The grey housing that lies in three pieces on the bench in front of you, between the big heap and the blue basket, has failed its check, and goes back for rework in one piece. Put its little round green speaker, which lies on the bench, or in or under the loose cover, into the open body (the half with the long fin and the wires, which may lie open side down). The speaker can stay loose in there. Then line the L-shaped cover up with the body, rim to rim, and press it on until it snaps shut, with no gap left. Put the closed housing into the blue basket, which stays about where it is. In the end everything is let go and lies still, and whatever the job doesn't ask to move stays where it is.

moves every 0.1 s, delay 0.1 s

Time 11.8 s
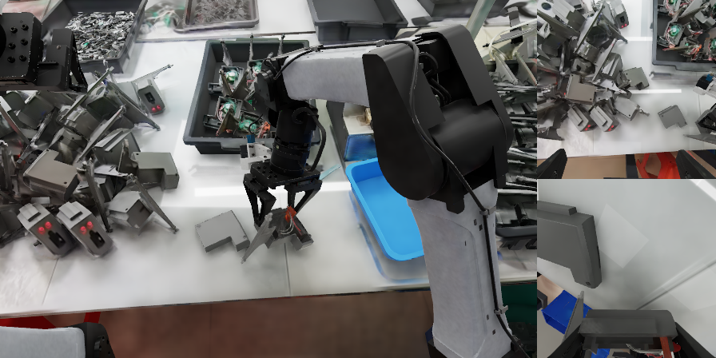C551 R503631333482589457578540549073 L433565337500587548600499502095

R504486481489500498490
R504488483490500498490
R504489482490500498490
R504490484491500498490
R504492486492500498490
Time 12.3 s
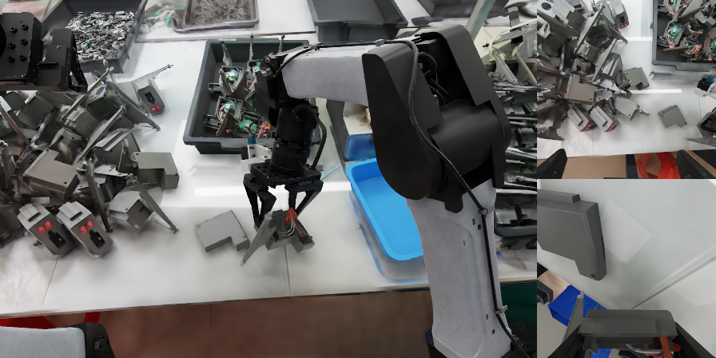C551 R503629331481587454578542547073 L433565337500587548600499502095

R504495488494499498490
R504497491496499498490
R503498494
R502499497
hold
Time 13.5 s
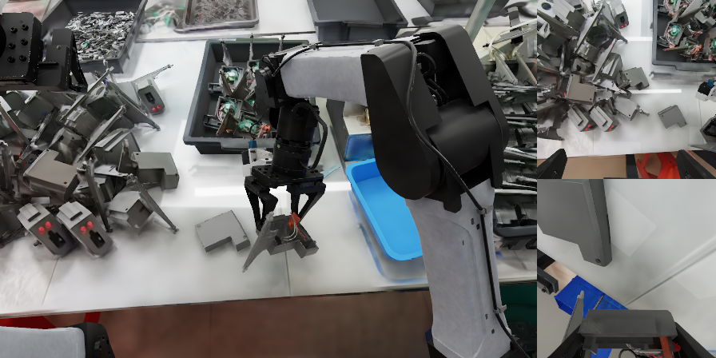C551 R504628328483584449578543545073 L433565337500587548600499502095

R500516502
R500515503
R499514503
R500512502
R500511502
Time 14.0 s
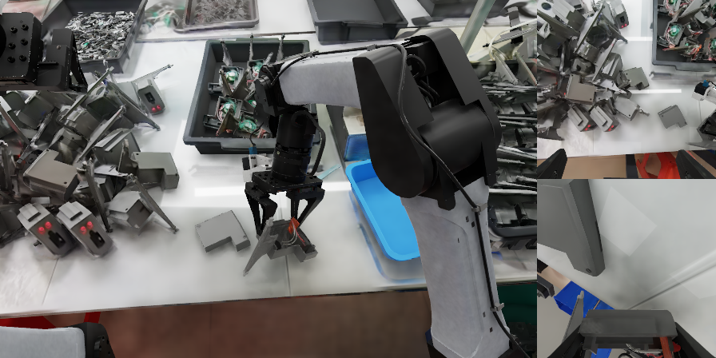C551 R504632328483584449579543545073 L433565337500587548600499502095

R500509502
R500507502
R500506502
R500506501
R500506501500501500515
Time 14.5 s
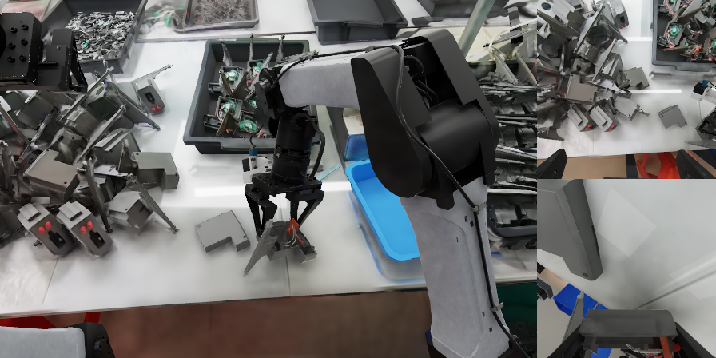C551 R504633328483584449579543545073 L433565337500587548600499502095

R501505501500501500515
R501503501500501500514
R500502502
R500501501
hold
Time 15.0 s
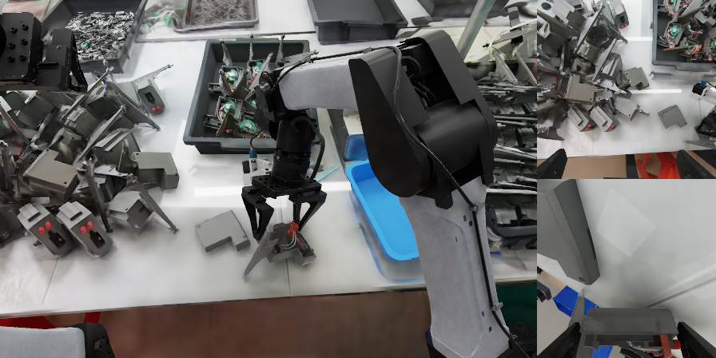C551 R503634328483584449578543545087 L433565337500587548600499502095

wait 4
R502489506
R504479512
R501472515501504496500
R500470515502508493500
R496479506502514488500
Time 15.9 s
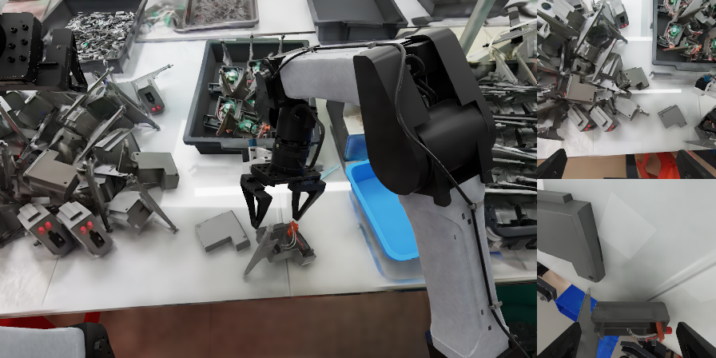C551 R502629333481586452580542543087 L433565337500587548600499502095

R494488500502518484500
R491493498503521482500
R487492499506522482500
R485491503508523483489
R485490507511524484489
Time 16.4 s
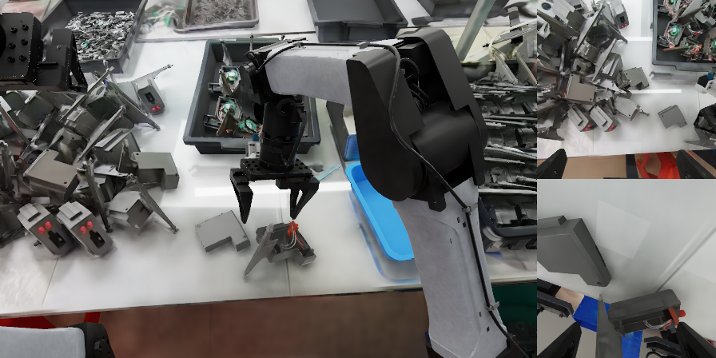C551 R499628331488588455595524522083 L433565337500587548600499502095

R484488509513525485493
R483486511514526486500
R482484512515526487500
R482483513516526488500
R482483513516526489500
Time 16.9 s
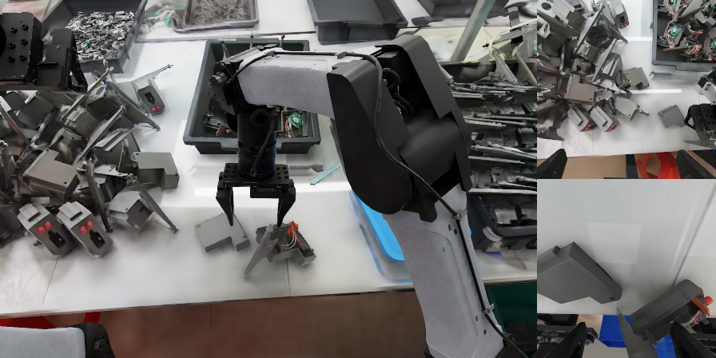C551 R492629330495593464600503495077 L433565337500587548600499502095

R482483512516526489500
R482483512516527490500
R482484512517527490500
R483486512517527490500
R483487512517527491500
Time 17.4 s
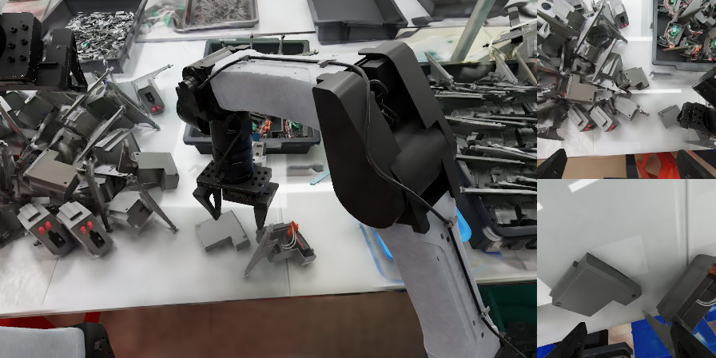C551 R486627330500597477594491466077 L433565337500587548600499502095

R483488512517527491500
R485491511516528491500
R485493511516528491500
R486496510515528491500
R487496510515527491500
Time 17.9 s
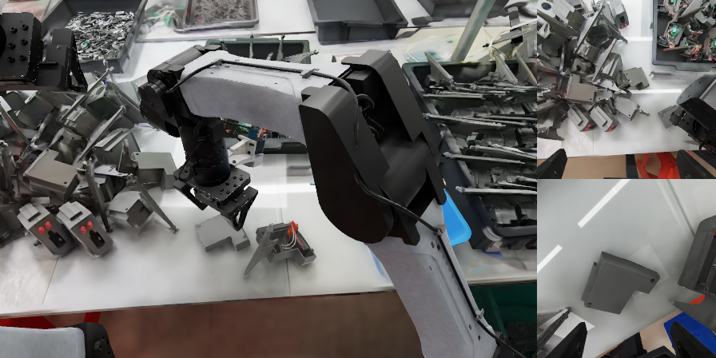C551 R478625331504599490577491437077 L433565337499587548600499502095

R490495509514525492500
R494494508513521493500
R498497507511516493500
R500500507510513494500
R500502507509510495500
